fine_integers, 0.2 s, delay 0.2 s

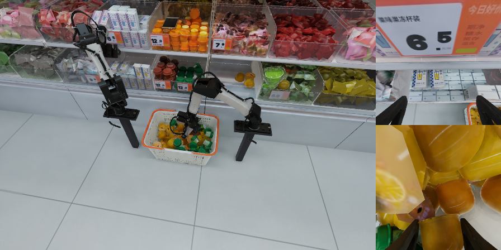R 120 -40 150, 32 -2 -95, 46 87 14, 59. L 192 442 686, 83 -2 -55, -2 -100 1, 94. Camera -677 -130 1198, 62 10 -78, 15 -99 -1
11977,-4003,14998,7093,27300,902,5867,19224,44248,68580,27550,-181,14753,9400

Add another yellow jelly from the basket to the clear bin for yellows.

12541,-4936,15121,7070,27006,520,5173,19228,44230,68601,27538,-189,14765,9400
